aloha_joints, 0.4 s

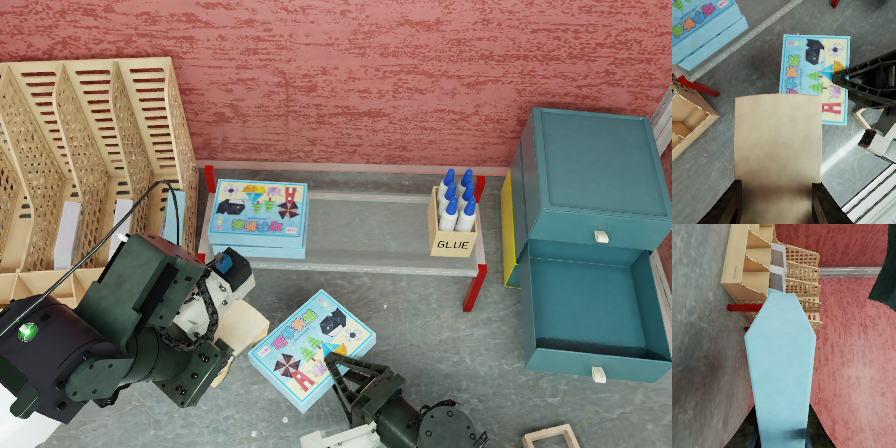R joints 41 93 22 68 -5 -89, 301 -25 155, 69 72 -7, 5 5 100, 26. L joints -35 80 91 -70 0 4, 269 116 272, 40 -29 -87, -63 -78 -3, 47. Camera -22 -14 925, 58 -1 -82, 2 -100 2
[-0.613, 1.399, 1.580, -1.221, 0.003, 0.069, 0.50, 0.716, 1.623, 0.379, 1.186, -0.083, -1.560, 0.27]

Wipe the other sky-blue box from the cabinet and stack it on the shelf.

[-0.690, 1.606, 1.732, -1.217, 0.001, 0.089, 0.06, 0.712, 1.601, 0.373, 1.248, -0.084, -1.561, 0.00]
